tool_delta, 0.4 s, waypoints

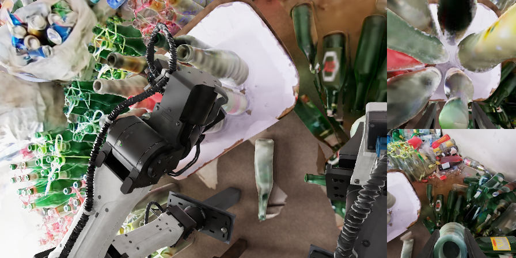R 18 436 -18, 2 65 76, 100 0 -3, 30. L -272 505 28, -23 91 33, 85 2 53, 44. Camera 694, -50 86 -4, 86 50 0

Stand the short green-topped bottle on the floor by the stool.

R500500500500500500494 L503501505499501500456
